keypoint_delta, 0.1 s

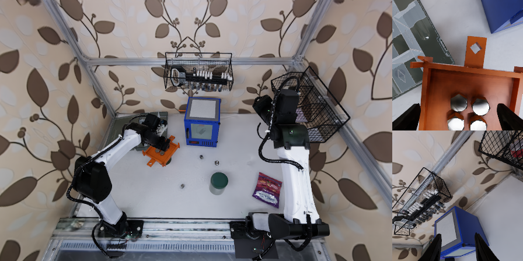R 250 455 502, 1 36 93, 68 68 -27, 40. L -207 754 515, 13 92 36, 92 2 -40, 93. Camera 895, -1 78 63, 100 2 0

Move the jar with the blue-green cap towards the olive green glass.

R500500500503503498497497501 L500490499504501498496500501
